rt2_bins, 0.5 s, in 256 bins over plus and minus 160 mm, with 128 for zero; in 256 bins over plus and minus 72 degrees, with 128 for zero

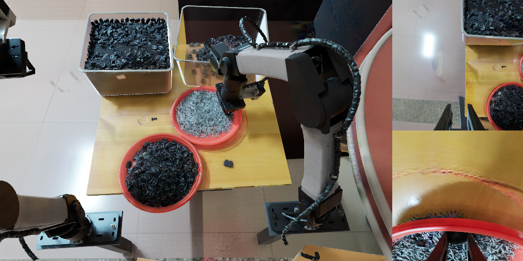R 354 -125 21, 7 2 -100, -97 -24 -7, 23. L 277 347 314, 48 -1 -88, 2 -100 2, 20. Camera -121 5 714, 50 -3 -87, -6 -100 0

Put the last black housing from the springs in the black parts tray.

0 116 129 164 128 128 128 255 128 128 128 128 128 128 199
